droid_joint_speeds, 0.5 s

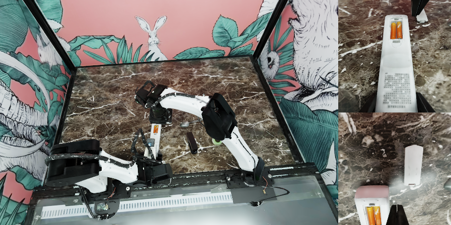R joints 53 133 114 -70 7 63, 287 48 45, 10 -7 -99, -16 -99 5, 0. L joints -84 86 20 -5 -52 -65, 150 103 13, 79 -13 -59, -16 -99 -1, 48. Camera -155 38 853, 52 -3 -85, -8 -100 -2

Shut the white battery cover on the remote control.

[-0.06, -0.11, -0.21, 0.19, 0.09, -0.08, 1.00, 0.00, 0.00, 0.00, 0.00, 0.00, 0.00, 0.95]
